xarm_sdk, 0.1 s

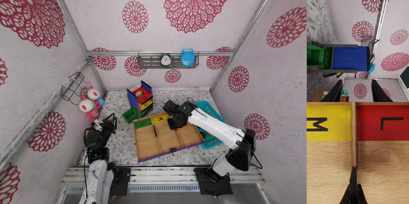R 252 -81 174, 20 -2 -98, 24 -97 7, 9. L 291 311 224, 98 -21 -1, 1 0 100, 50. Camera -61 61 800, 64 0 -77, -1 -100 0
right.set_servo_cartesian([251.9, -81.0, 173.6, 176.1, -10.9, 14.6])
right.set_gripper_position(82)
left.set_servo_cartesian([290.7, 311.2, 223.8, 90.4, 0.0, 78.0])
left.set_gripper_position(460)

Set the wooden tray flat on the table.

right.set_servo_cartesian([259.9, -56.5, 191.4, 179.8, -15.0, 13.9])
right.set_gripper_position(0)
left.set_servo_cartesian([290.7, 311.2, 223.8, 90.4, 0.2, 78.0])
left.set_gripper_position(458)
